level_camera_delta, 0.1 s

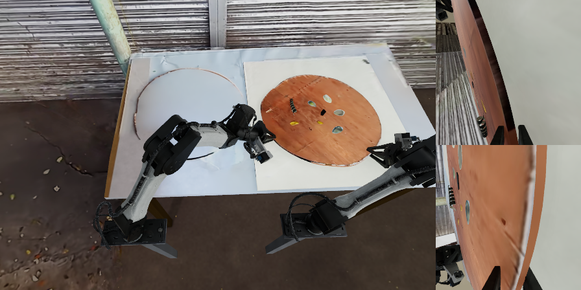R 567 809 418, -58 57 57, 47 82 -34, 20. L 206 814 482, 87 47 13, -46 88 -11, 13. Camera 860, 0 88 48, 100 0 0

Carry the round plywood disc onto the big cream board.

R502506499502504505480 L507518491502510503487
